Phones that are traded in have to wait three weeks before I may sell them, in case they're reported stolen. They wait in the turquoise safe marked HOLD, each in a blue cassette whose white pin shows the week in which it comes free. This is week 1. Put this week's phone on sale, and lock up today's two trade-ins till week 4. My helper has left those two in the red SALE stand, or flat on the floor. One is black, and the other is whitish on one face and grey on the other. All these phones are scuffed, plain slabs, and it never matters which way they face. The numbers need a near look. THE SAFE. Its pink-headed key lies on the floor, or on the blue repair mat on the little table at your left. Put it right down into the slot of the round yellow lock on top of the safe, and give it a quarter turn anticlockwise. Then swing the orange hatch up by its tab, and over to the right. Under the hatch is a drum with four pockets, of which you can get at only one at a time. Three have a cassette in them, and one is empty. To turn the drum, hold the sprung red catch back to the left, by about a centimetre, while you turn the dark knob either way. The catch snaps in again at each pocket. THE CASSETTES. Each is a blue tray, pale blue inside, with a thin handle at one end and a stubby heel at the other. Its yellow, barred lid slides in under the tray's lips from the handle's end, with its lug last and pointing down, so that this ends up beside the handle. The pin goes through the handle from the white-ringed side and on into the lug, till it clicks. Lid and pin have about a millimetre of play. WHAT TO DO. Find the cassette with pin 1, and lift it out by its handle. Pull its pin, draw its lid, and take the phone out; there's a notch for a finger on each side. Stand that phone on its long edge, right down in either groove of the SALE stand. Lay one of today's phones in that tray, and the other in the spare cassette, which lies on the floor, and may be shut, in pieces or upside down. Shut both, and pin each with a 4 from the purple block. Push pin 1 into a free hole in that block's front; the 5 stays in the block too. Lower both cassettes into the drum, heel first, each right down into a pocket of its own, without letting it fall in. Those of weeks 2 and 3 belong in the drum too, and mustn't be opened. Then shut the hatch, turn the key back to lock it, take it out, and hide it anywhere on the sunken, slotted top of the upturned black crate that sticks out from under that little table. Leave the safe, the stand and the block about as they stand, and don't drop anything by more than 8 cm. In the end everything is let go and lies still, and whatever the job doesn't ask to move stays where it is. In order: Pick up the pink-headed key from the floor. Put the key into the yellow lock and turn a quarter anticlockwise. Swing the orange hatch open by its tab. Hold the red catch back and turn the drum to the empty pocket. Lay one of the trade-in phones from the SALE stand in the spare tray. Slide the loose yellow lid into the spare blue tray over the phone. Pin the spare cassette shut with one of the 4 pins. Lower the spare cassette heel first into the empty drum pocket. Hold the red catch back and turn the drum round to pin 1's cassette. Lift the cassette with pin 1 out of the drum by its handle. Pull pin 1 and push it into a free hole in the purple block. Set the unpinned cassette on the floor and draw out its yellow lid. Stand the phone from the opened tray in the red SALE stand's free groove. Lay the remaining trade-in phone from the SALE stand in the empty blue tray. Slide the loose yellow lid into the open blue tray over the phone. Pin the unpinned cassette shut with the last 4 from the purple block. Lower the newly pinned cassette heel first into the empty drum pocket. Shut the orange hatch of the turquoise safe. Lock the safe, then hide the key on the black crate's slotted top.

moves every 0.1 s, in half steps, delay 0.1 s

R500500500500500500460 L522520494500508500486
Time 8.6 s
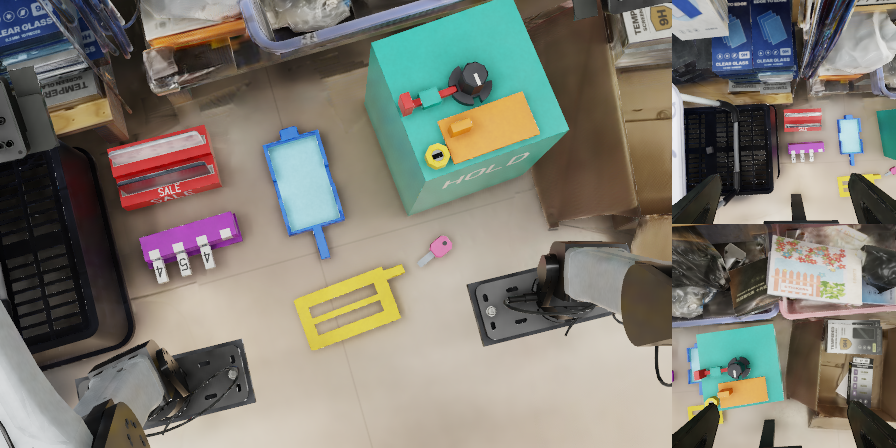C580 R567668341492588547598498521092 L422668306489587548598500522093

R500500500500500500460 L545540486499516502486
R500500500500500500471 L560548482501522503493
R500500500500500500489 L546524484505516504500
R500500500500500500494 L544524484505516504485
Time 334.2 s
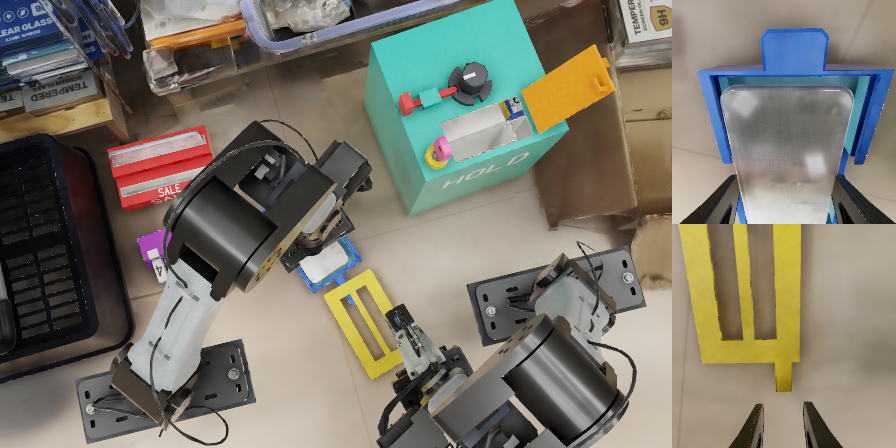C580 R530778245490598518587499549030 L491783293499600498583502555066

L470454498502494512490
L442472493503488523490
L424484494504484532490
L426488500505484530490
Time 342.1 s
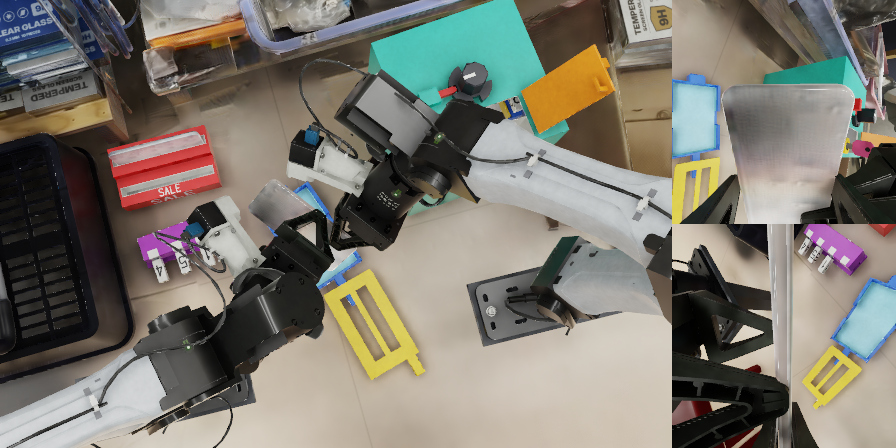C580 R500722283447576461534560572008 L492722287533562571554425539066

R501500498498500499495
R501500498498500499495
R501500498498500499495
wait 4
L498502499500500500517
L498502499500500500517
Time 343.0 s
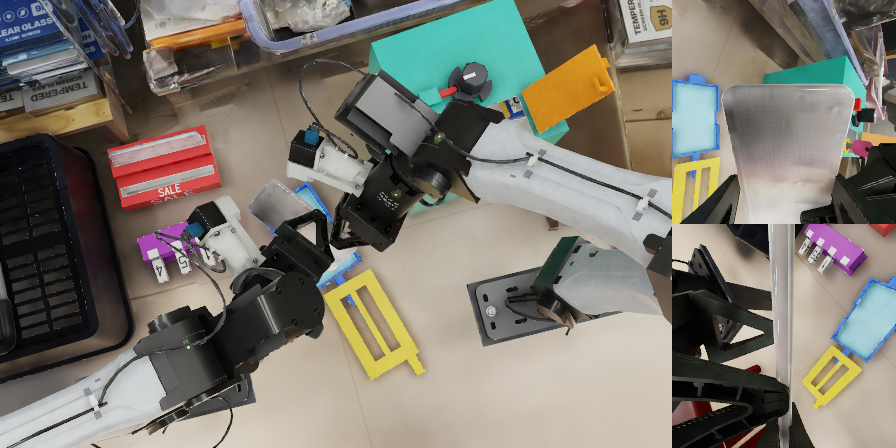C580 R500722283447576461534560572007 L492722287533561571554425539067

L498502499500500500515
L497504497
R499496497 L497504497
R499496497 L496504498
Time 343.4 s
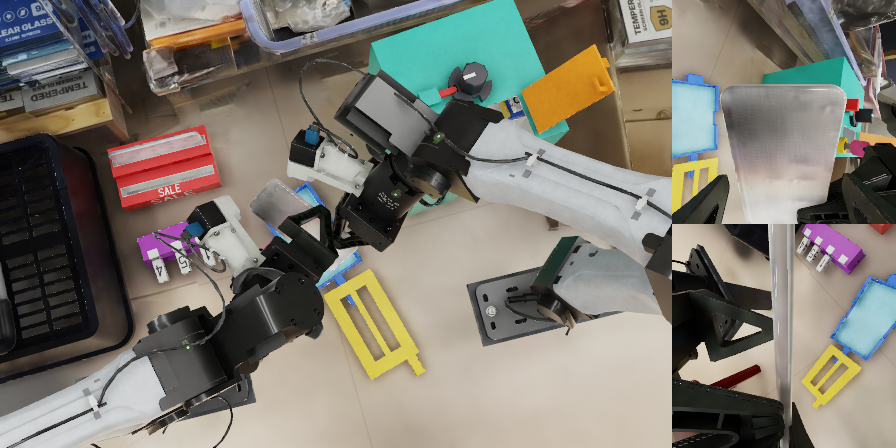C580 R501722283448576462535560572007 L492722287534561572553425539082

R499496497 L496506498
R499496497 L496506498
R499496497 L496506498
R499496497 L496506498
L496506498
L496506498
L498506499
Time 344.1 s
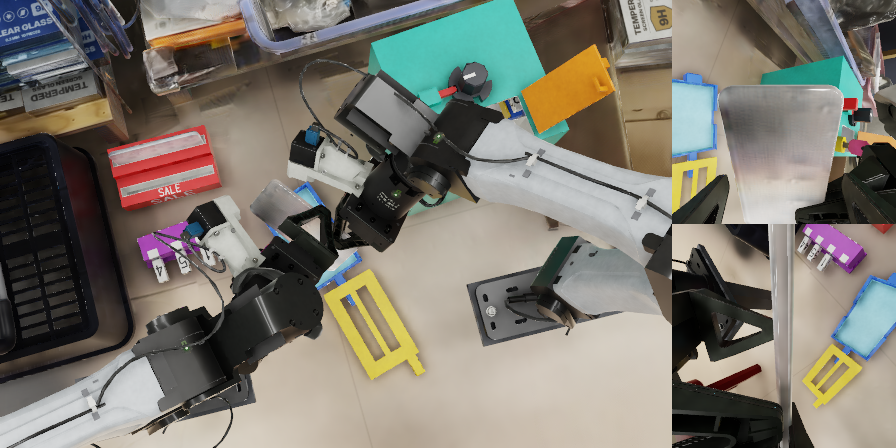C580 R501722283448576461535561572007 L492721287534561572553424539082

L498506499
L498506499
L498506499
L498506499
L499506497
L498504499
L498504499
L496504498
L498504499
L498504499
L498504499
hold
L494496493
L492492488
L492482484
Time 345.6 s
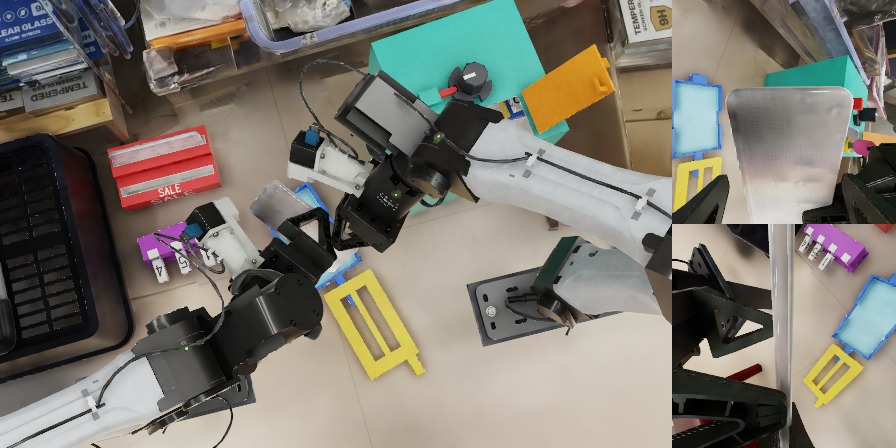C580 R501722282448576461534561571007 L491723286533562571555426539082

L494472484
L484460480500496496500
L480444481500496494500
R480514518508492497494 L467428495496498488500
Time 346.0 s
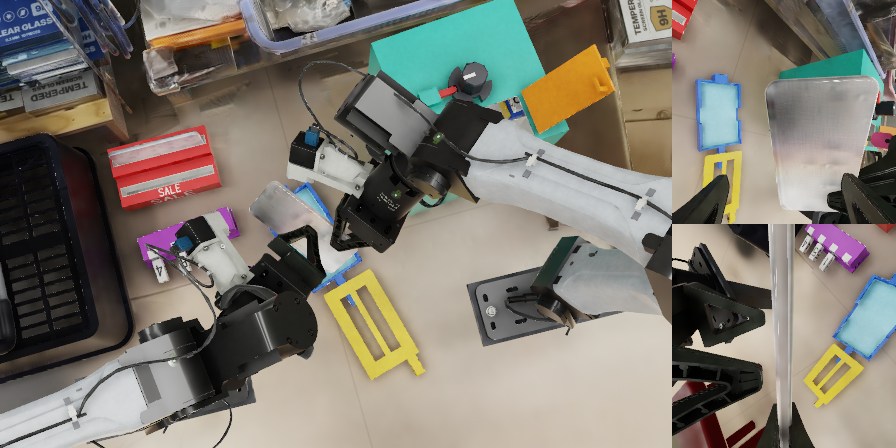C580 R501722282448576460534561571007 L487724281530567568560431541082

R459528531516484492494 L453424509491500485500
R450536536520480489494 L452436512488506488500
R452542538524478488494 L456444506483520493500
R452542543526478489494 L461446501483530495500
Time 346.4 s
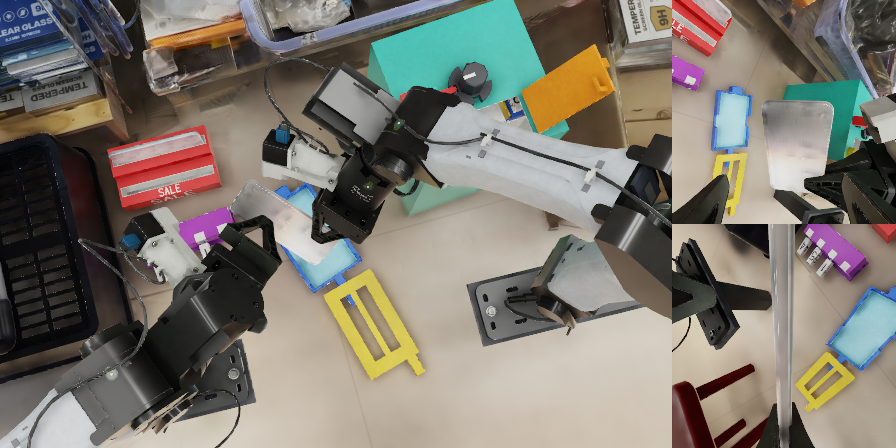C580 R494725285454579460530557577007 L474716283526571566554433551082

R451544545527476487494 L462442502483538493500
R453546545527476487494 L471440503489548489500
R453546545527474487494 L474442511493554486500
R455546544528474486494 L474438520502558484500
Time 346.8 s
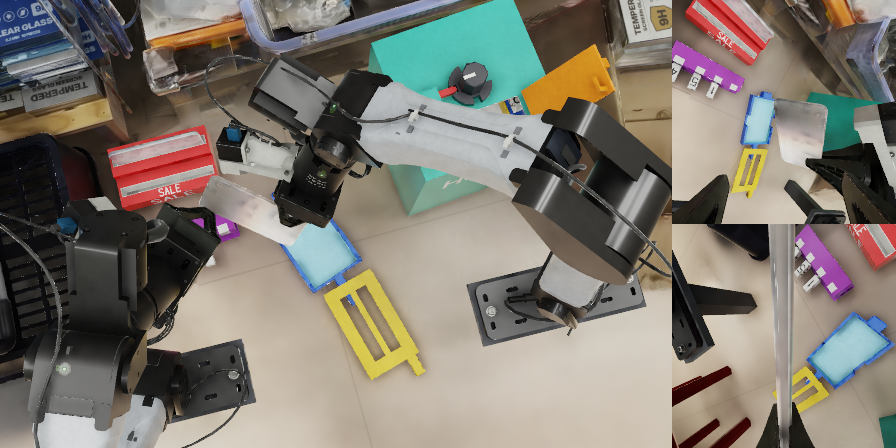C580 R485731291463585463523547585007 L459713282525582551552444565082

R452550547530474486494 L470436531513558484500
R449552550532472485494 L459438537521554485500
R457548545528476486494 L459446537528546490500
R457550547528474486494 L467462532538534498500
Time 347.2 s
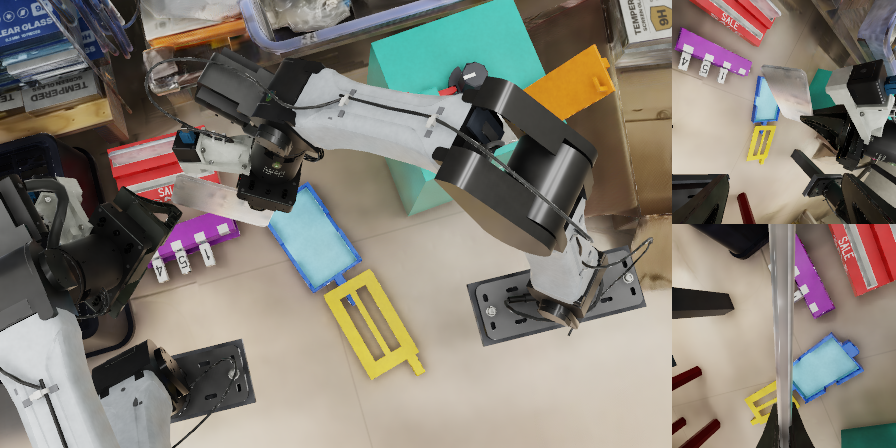C580 R475738298473591469512536593007 L451710283542583537555445562082

R453550550530474484494 L476476522542520503500
R457548547528476486494 L483480515538512503500
R457550547528474484494 L494496504539502501500
R455552551528474484494 L502510496539496499500
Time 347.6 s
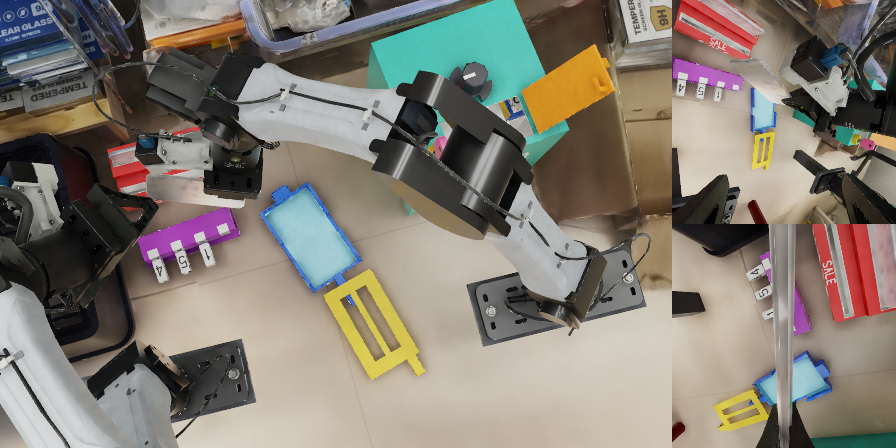C580 R466744303482595476501525597007 L446708285545578544559437550082

R458550549528476486494 L503510497539494501500
R458552549530474484494 L500508500540494502500
R457552551531474483494 L500508500542492503500
R458548549530476486494 L500506500540492502500
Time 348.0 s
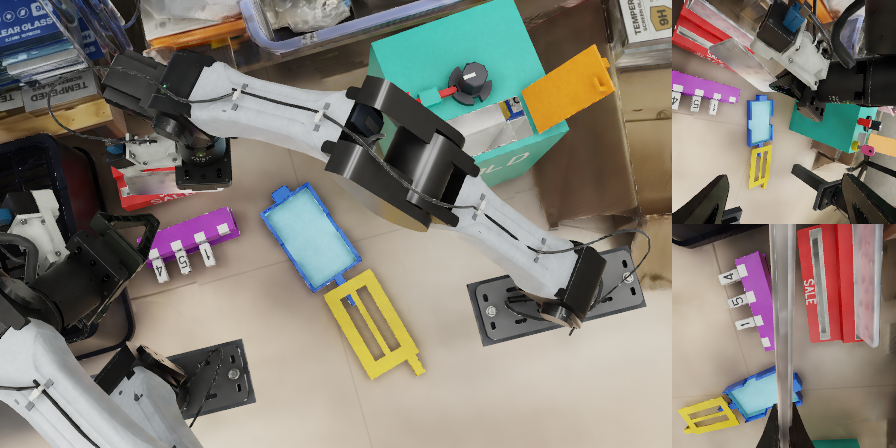C580 R456750310490598485489514598007 L446713282541571558556431545082

R469550543525478487494 L500496506533498505500
R478548538522482488494 L501486513524504504500
R481546535520486489494 L501482513518504503500
R488540528518488488494 L500484511513502501500
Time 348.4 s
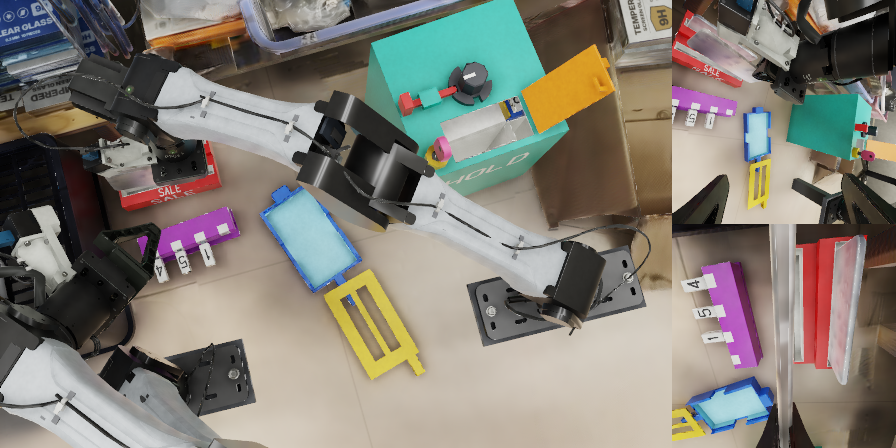C580 R449756315495600493479506598007 L446715281538565566557427538082

R498538521515492491494 L500486511511502500500
R502536516511496494495 L499488508511500500500
R507534514509500493494 L499490508509500499500
R507536514509500495494 L498492506506500500500
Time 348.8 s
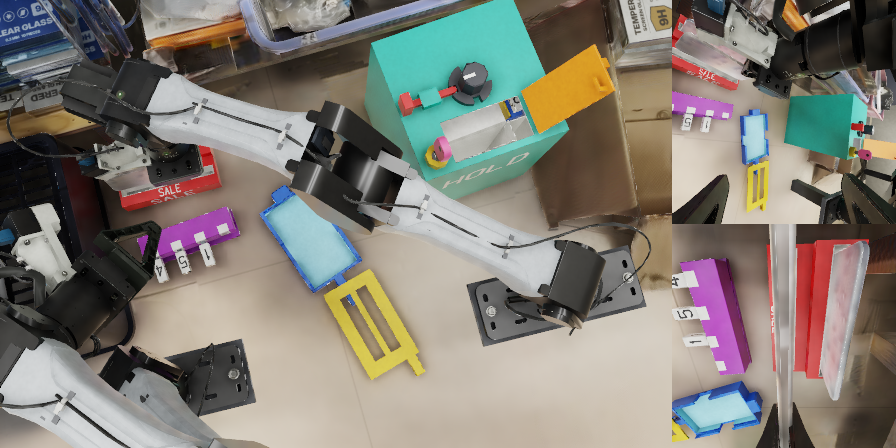C580 R447759316498600496474503597007 L446714282538562568557426536082

R506540511507500494495 L498496504
R511540511508500492494
R514540508506502492494
R511534509506502492494
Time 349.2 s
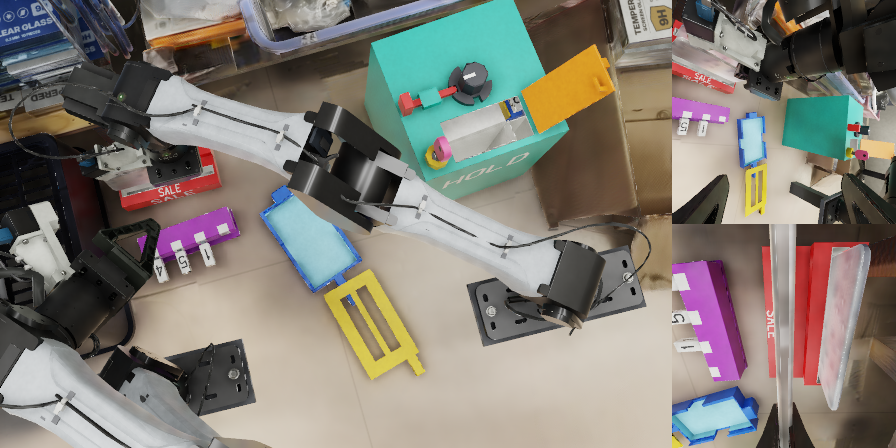C580 R447762317497600497474502596007 L446713283539561569557425534082

R511526509506502492495
R512524507506502492494
R512522507507502494495
R511518509507502494494
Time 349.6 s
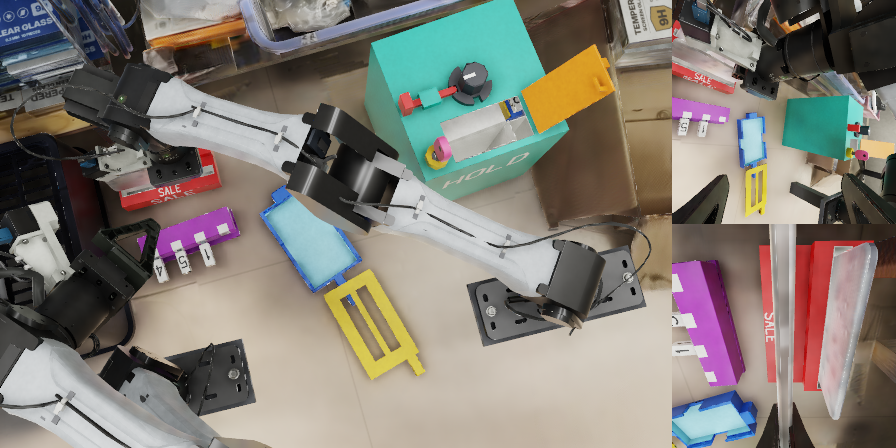C580 R446763317497600498474501596007 L446713283539561570557425534082

R516518504505502493495
R512510503502502494494
R511510500
hold
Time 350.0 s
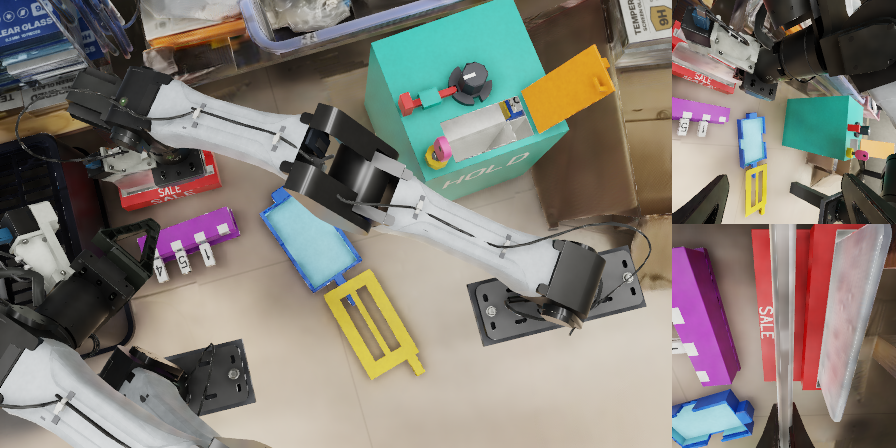C580 R448765318500600500474500597007 L446713283539561570557425534082

hold
hold
hold
hold
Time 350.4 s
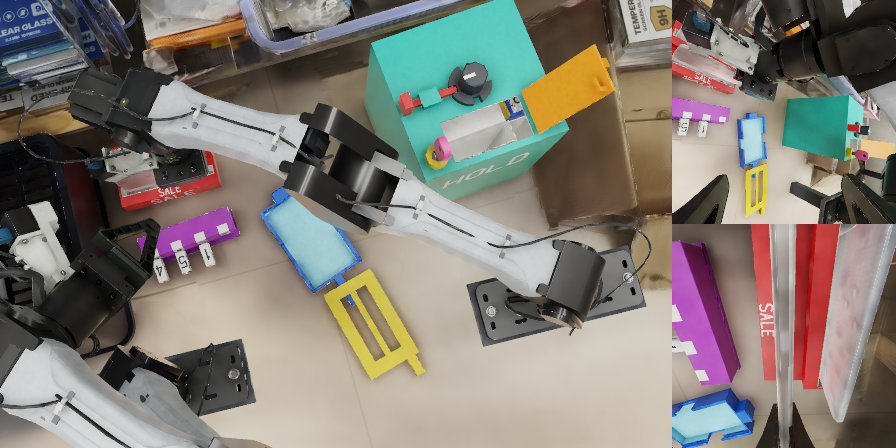C580 R448766318501600500474500597007 L446713283539561570557425534082

hold
R498496499
R498496499
R497496501
R496494500
R496494500
R496494500
R496494500
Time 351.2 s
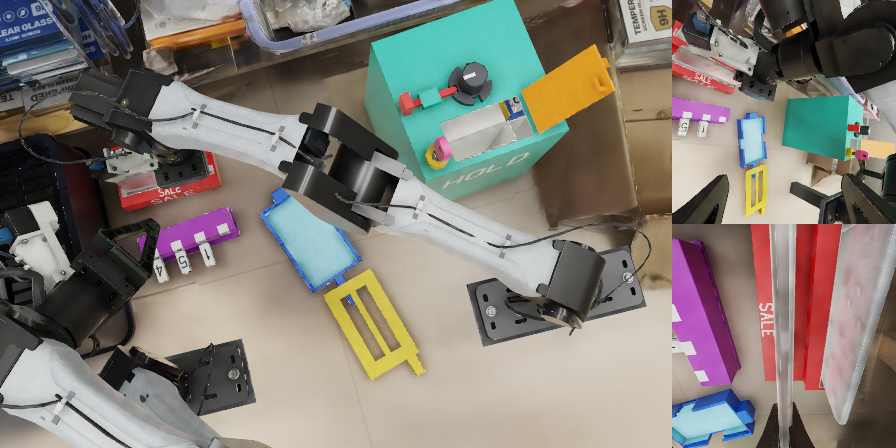C580 R449766318501600500474500597007 L446713283539561570557425534082

R497494501
R497494501
R497494501
R497494501
R496500500
R496506498
R496512498
R497518497
R502522496
R505528493
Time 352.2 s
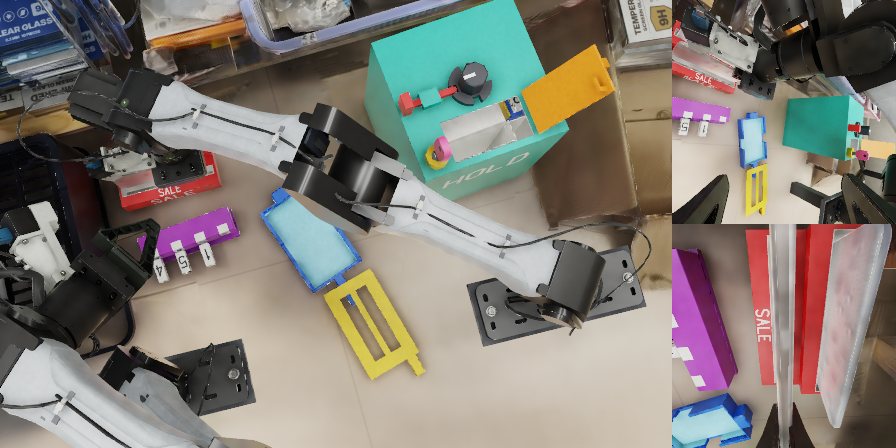C580 R447766318499600501474499597007 L446713283538561569557425534082

R507534494
R509540493498500495494
R512546492497500492494
R515552491497500492494
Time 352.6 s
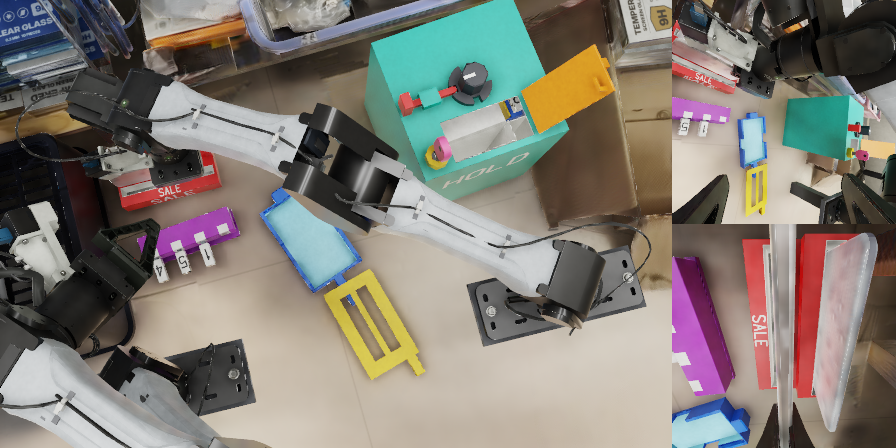C580 R446766319497600502474498597007 L446713283538561569557425534082

R515554491497500492494
R514552493499500493494
R516554492497500492494
R521558491496500490494
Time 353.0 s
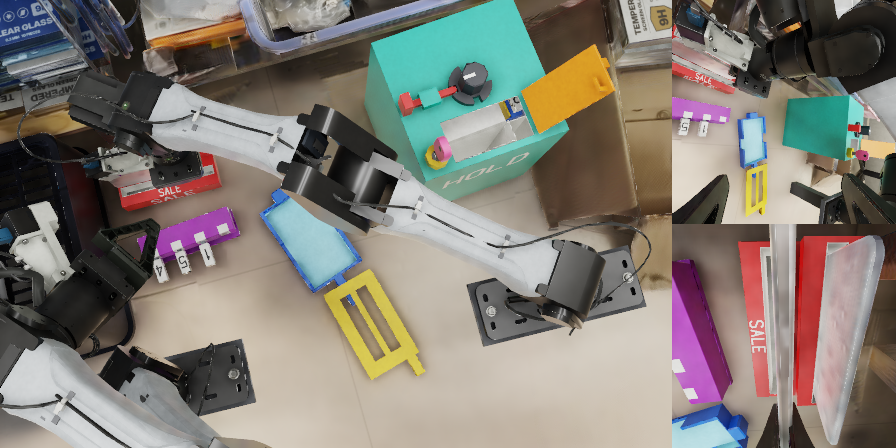C580 R445768319496600502474497597007 L446713283538561569557425534082

R521554491496500490495
R521550491496500490494
R521550491496500490494
R519550491496500490494
R519550491496500490494
R519550491498500490494
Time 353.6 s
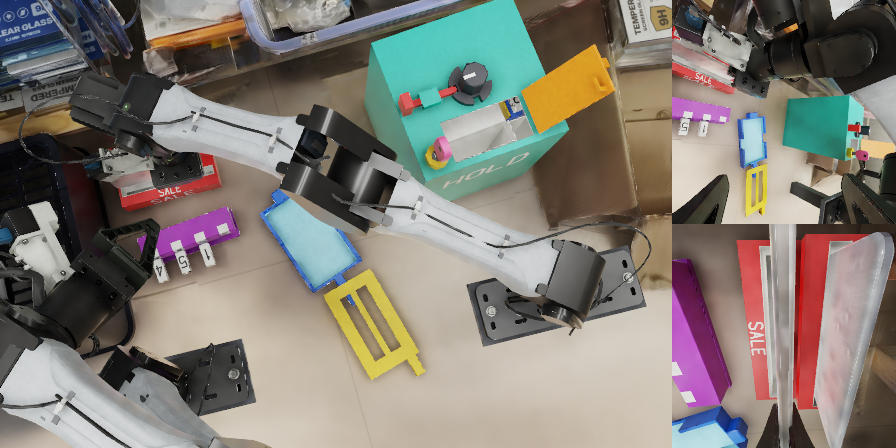C580 R445769319496600502474497597007 L446713283538561569557425534082

R519548491498500490495
R521548491496500490494
R521548491498500490494
R521536491498500490494
R521526491496500490494
R521514491498500490495
R518502494497500492494
R518492494497500492494
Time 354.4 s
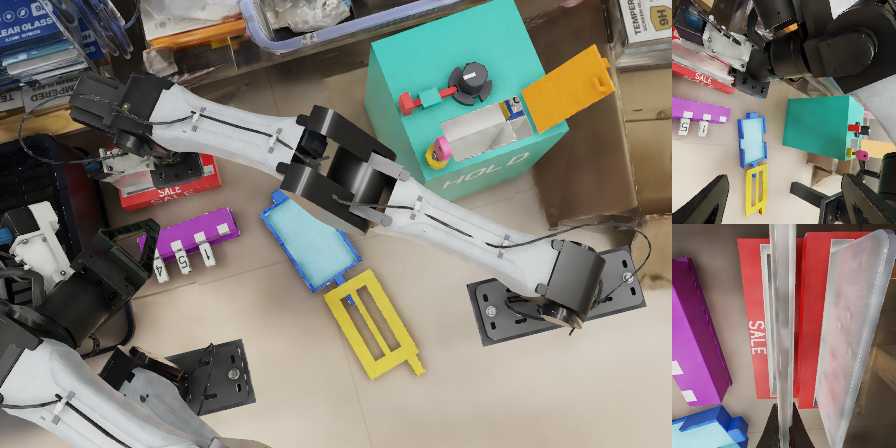C580 R446769319497600501474498597007 L446713283538561569557425534082

R512480496
R504468502
R496456505
R491460507
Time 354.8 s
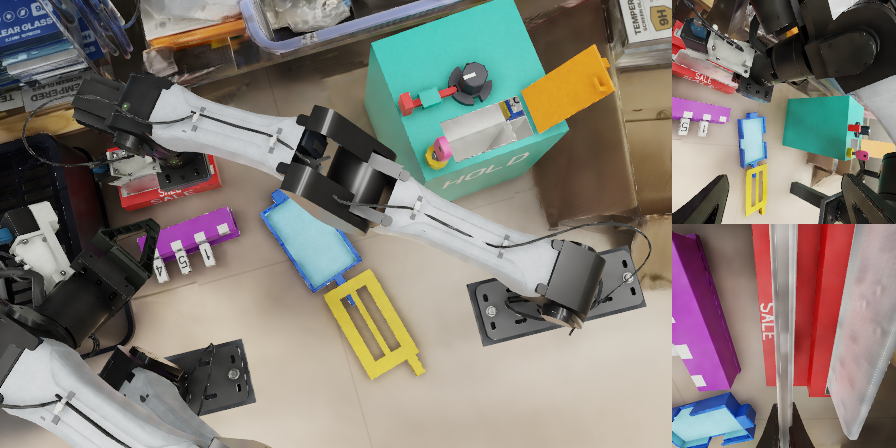C580 R449769317503600499474502597007 L446713283538561569557425534082

R488466508504500506495
R488470508502500505494
R488470508502500505494
R488474508503500508494
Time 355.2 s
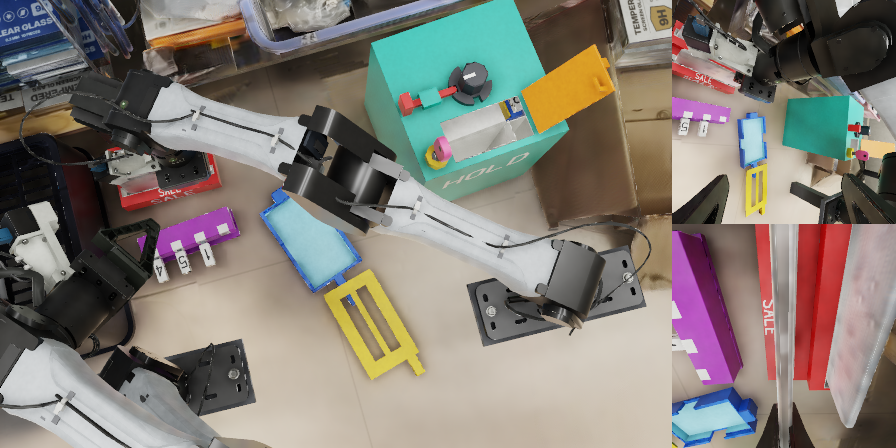C580 R449766317503600499474501597007 L446713283538561569557425534082

R495486507
R501488503
R497478503
R497478503
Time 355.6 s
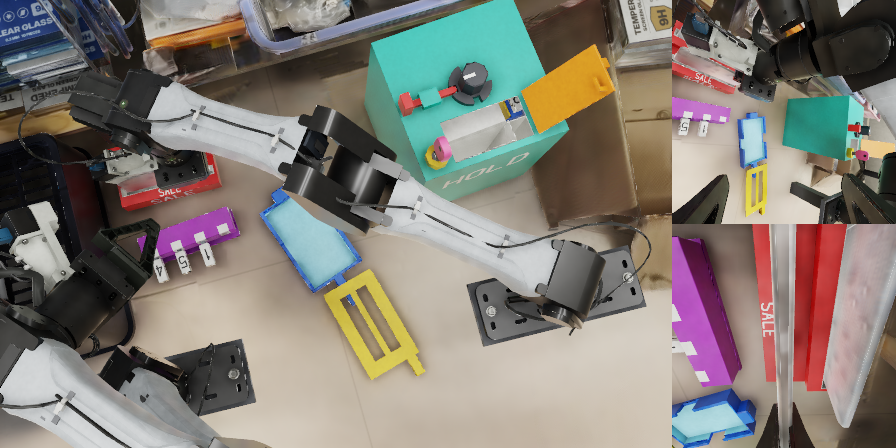C580 R449767318502600499474501597007 L446713283538561569557425534082

R497480503
R497488503
hold
R500504500
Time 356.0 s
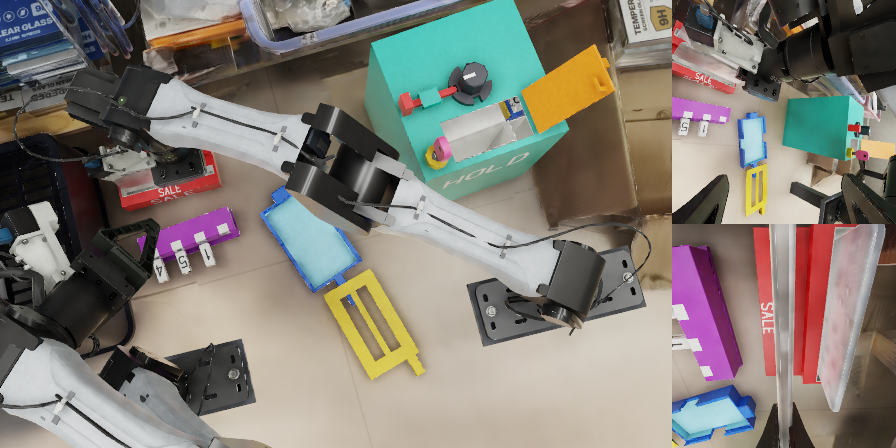C580 R448764318500600500474500597007 L446713283538561569557425534082

R502506501
R500504500
R500504500
R500504500
R500504500
R500504500
R500504500
R500504500
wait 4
R500508500
R500514500
R500520500
R503524499
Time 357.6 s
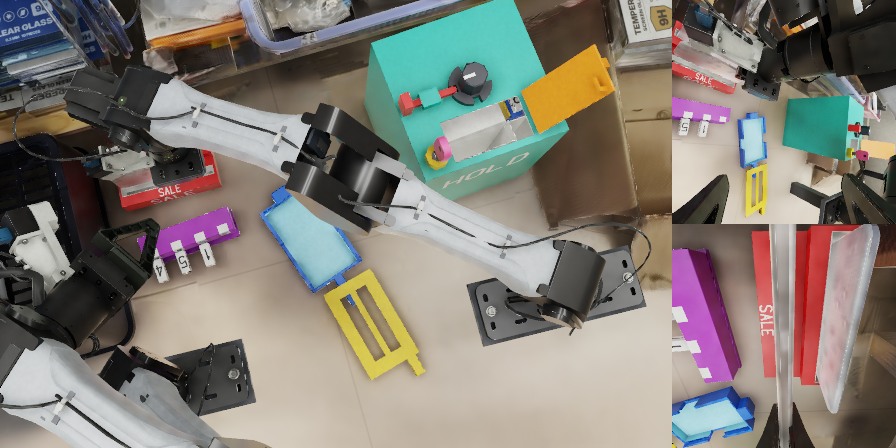C580 R447764318499600501474499597007 L446713283538561569557425534082

R507530499
R508536497
R510540496498500495494
R513546495497500492494
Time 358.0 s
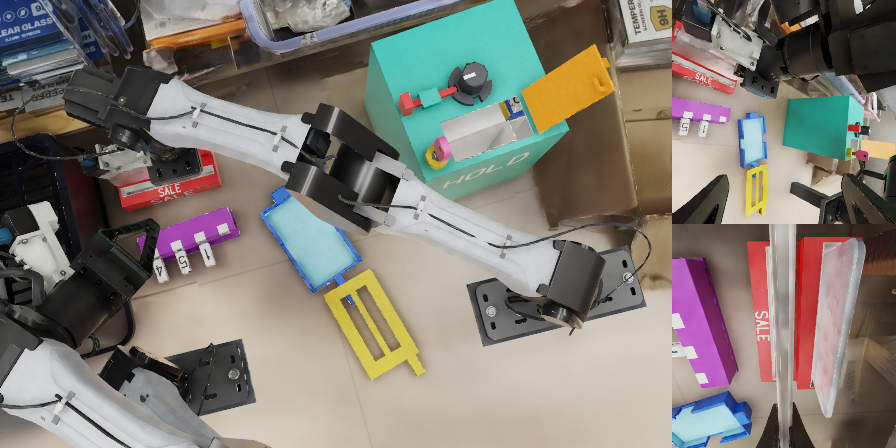C580 R446764319497600502474498597007 L446713283538561569557425534082

R518550494495500491495
R518554492496500490494
R516550494497500492494
R511548494496500494494
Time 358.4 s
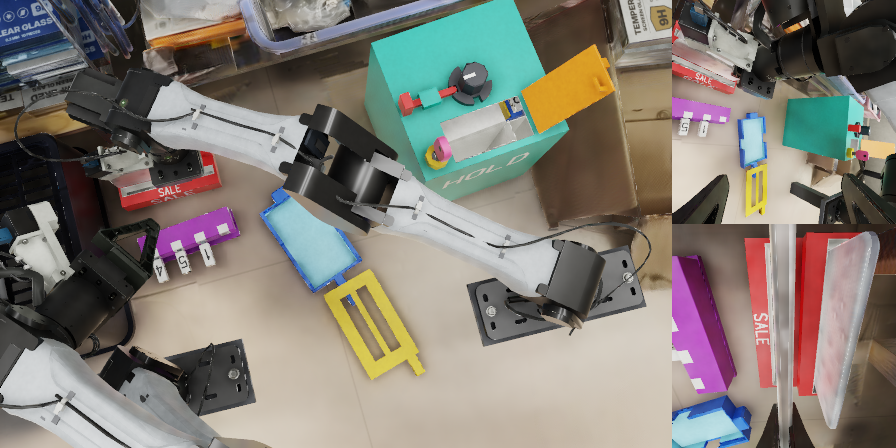C580 R446766319498600501474498597007 L446713283538561569557425534082

R513548495498500495494
R516552492497500492494
R521552491496500490494
R521552491496500490494
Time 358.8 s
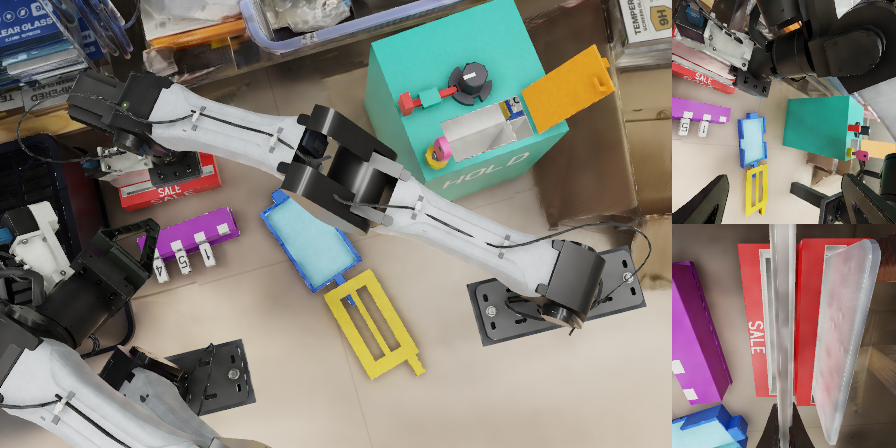C580 R445768319496600502474497597007 L446713283538561569557425534082

R520554493495500491494
R518552494497500492494
R518552492497500492494
R518552492495500491494
R518552492495500491494
R518552492497500492494
R518552492497500492494
R518552492495500491494
R518552492495500491494
R518552492497500492494
R518540492497500492494
R518528492495500491494
R518516492495500491494
R518506492497500492494
R514494493496500494494
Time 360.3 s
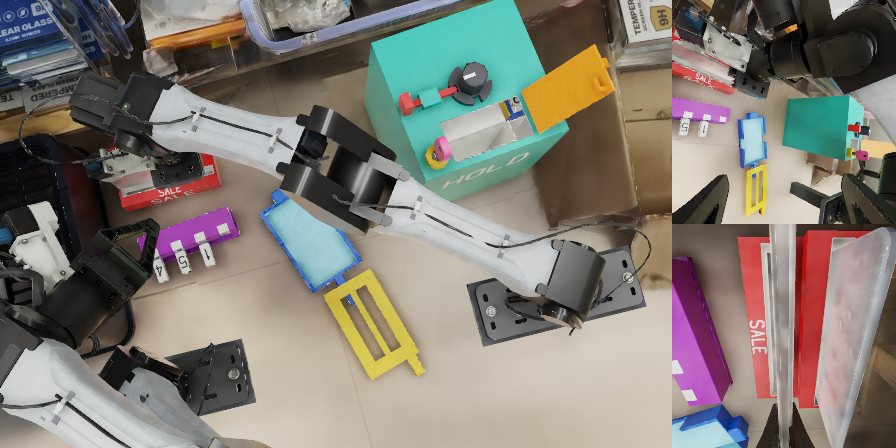C580 R446769319497600501474498597007 L446713283538561569557425534082

R510484496
R508472497
R500460500
R492462503
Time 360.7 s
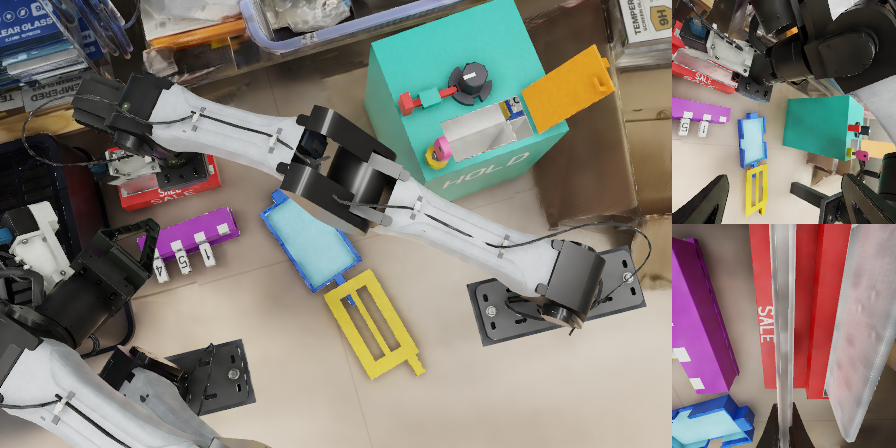C580 R449769318502600500474501597007 L446713283538561569557425534082

R490466502
R487468505502500505495
R490472504
R490474504
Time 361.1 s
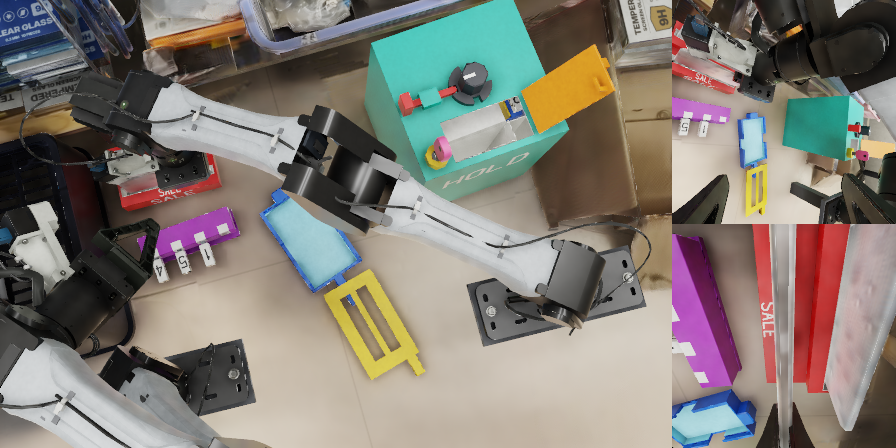C580 R449767318502600500474501597007 L446713283538561569557425534082

R495484502
R497488501
R497488501
R496490500
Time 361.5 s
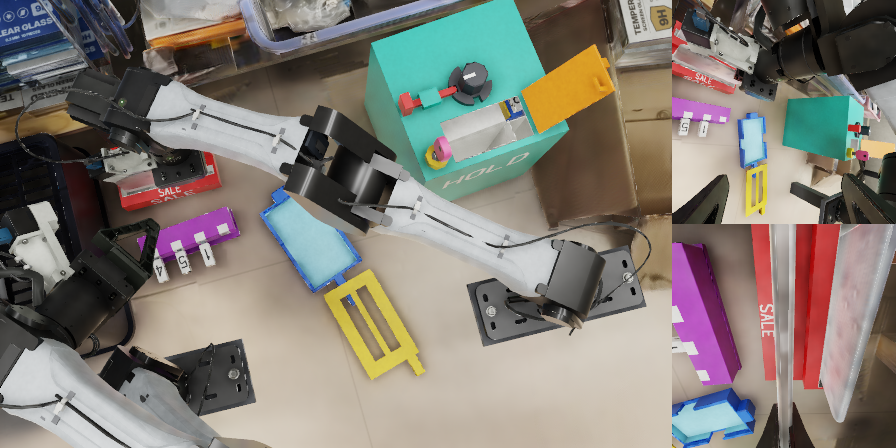C580 R448766318501600500474501597007 L446713283538561569557425534082

R497492501
R497492501
R497492501
R497492501
R497492501
R497494501
hold
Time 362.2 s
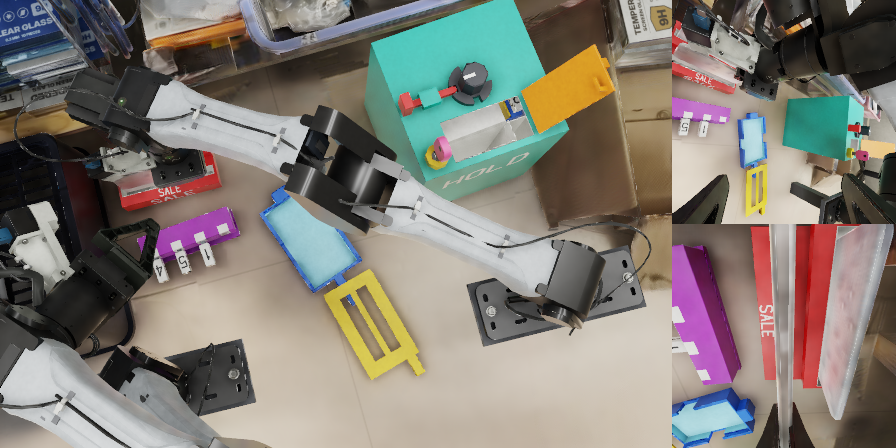C580 R448765318501600500474500597007 L446713283538561569557425534082

hold
hold
hold
hold
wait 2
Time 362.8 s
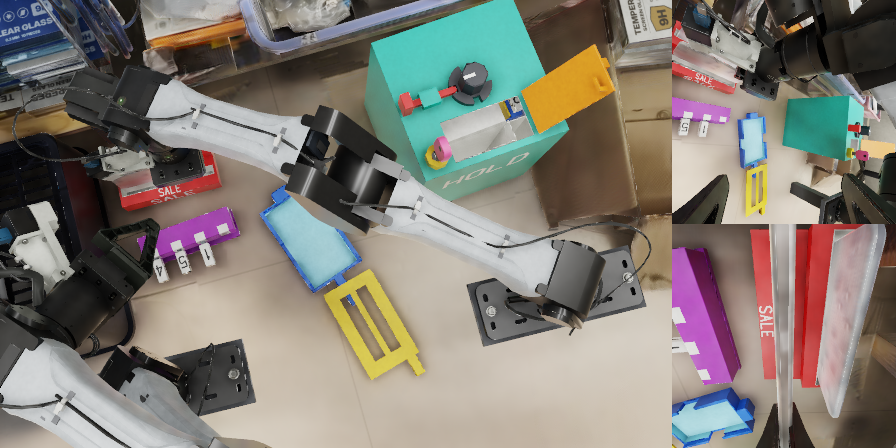C580 R448764318500600500474500597007 L446713283538561569557425534082

hold
R500508500
R500514500
R500518500
R504524500
R504530500
R507536499
R513542495498502495495
R516546494496502494495
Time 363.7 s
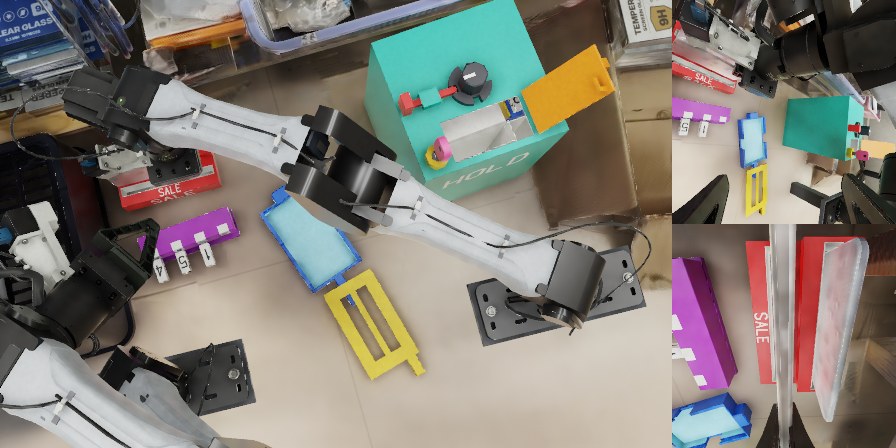C580 R446765319498600501474498597007 L446713283538561569557425534082

R518548492497502492494
R518546494497500492495
R518552492497500492494
R520558493495502491495
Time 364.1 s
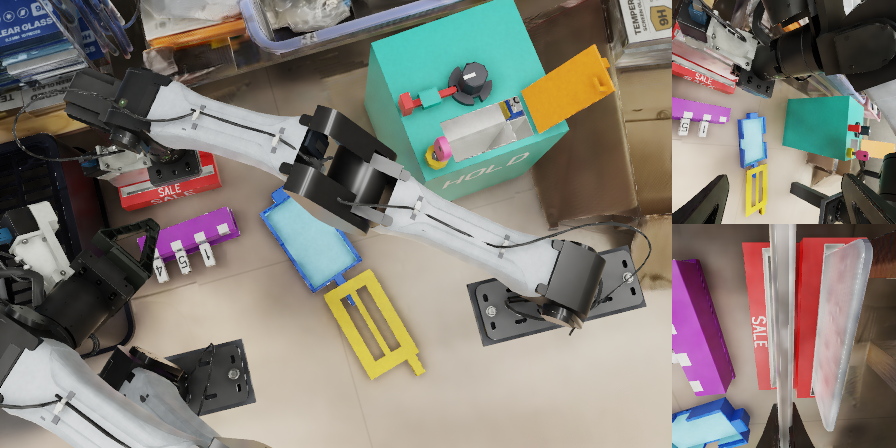C580 R445766319497600502474498597007 L446713283538561569557425534082

R523560492496502490494
R523564492496500490494
R523570492496500490494
R525574491494502489494
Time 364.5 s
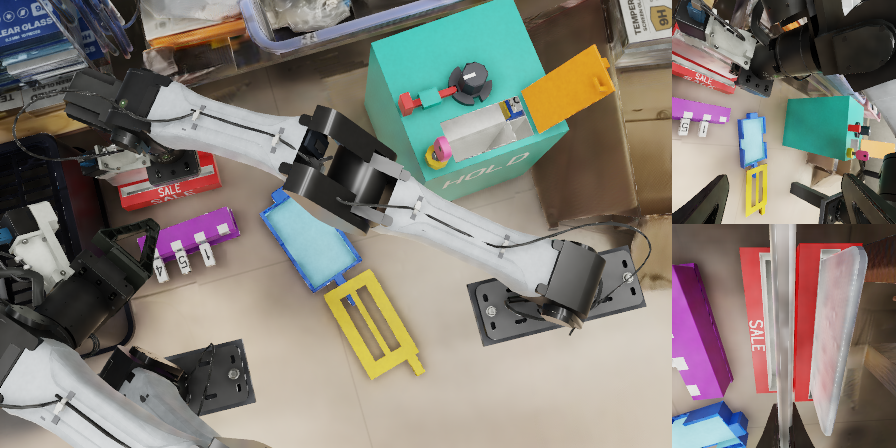C580 R444766319495600502474497597007 L446713283538561569557425534082

R530574491495502487494
R531574489493502486494
R533574488494502484494
R533574488494500484494
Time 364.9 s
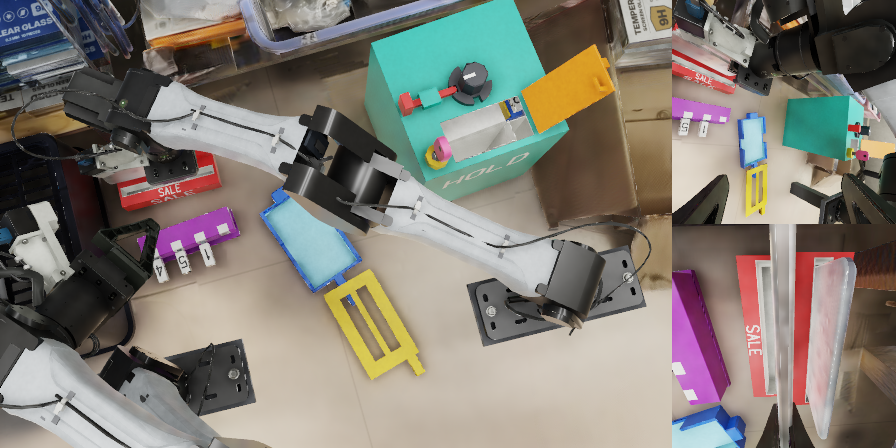C580 R444766320494600503475496597007 L446713283538561569557425534082

R533574488494502484494
R533574488494502484494
R531566489495500487495
R525550491496502490494
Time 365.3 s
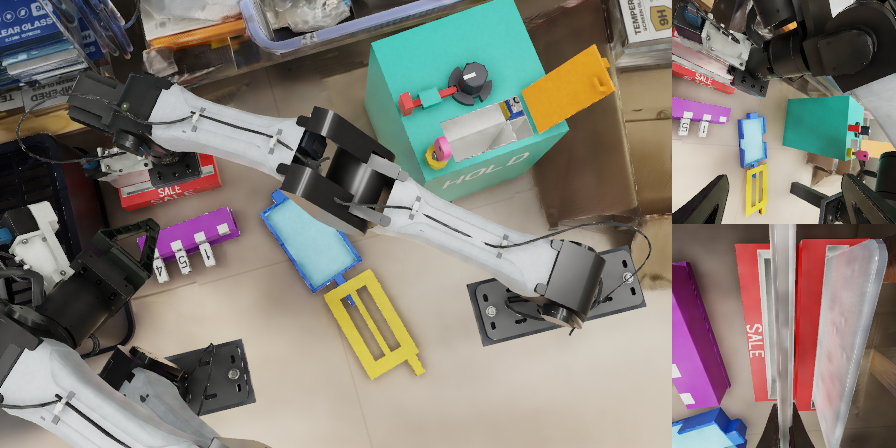C580 R445769319496600502474497597007 L446713283538561569557425534082

R525538491496500490494
R525526491496500490494
R525514491496500490494
R525504491496500490494
R523492492496500490494
R521480491495500491494
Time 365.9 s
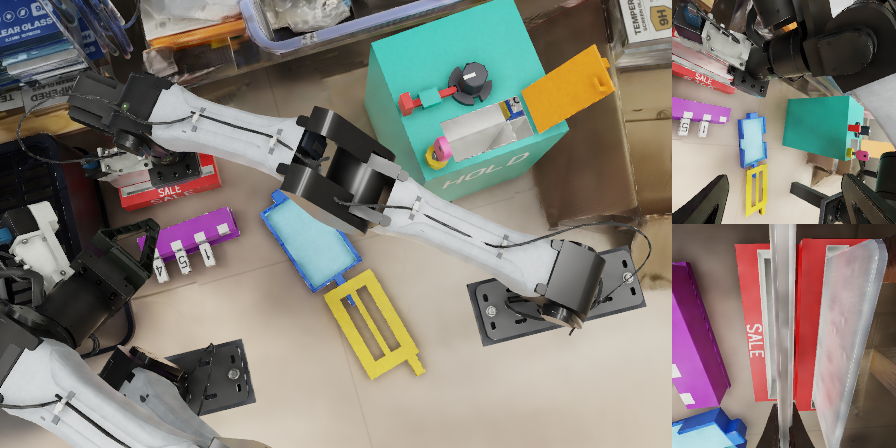C580 R446769319497600501474498597007 L446713283538561569557425534082

R510468496
R495458502
R492458503
R490458504502500505494
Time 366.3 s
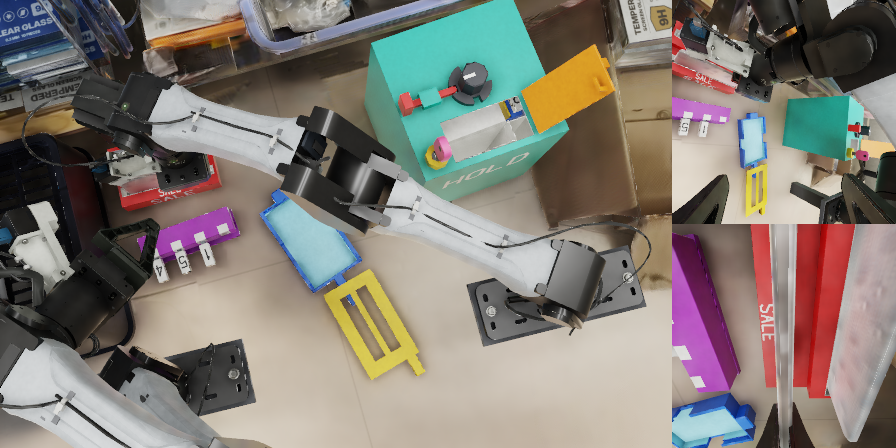C580 R449769317503600499475502597007 L446713283538561569557425534082

R487460505502500505494
R487460505501500507494
R482468506502500510494
R488474504501500507494
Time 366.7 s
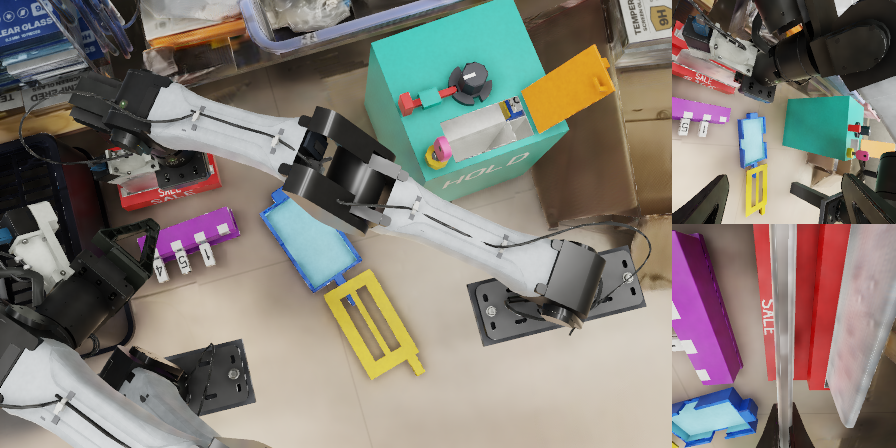C580 R449767317504600499475502597007 L446713283538561569557425534082

R490474504502500505494
R490474502
R490474504502500505494
R490476504501500507494
R490478504502500505494
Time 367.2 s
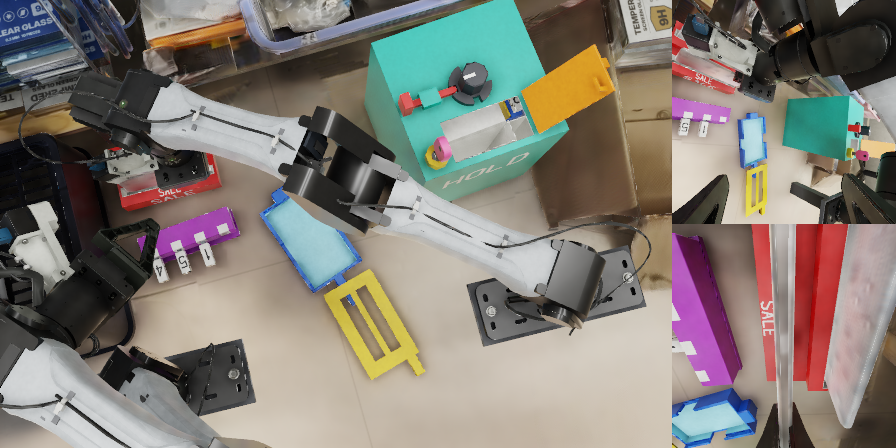C580 R449767318503600499475501597007 L446713283538561569557425534082

R495484502
hold
R503506499
R503508499
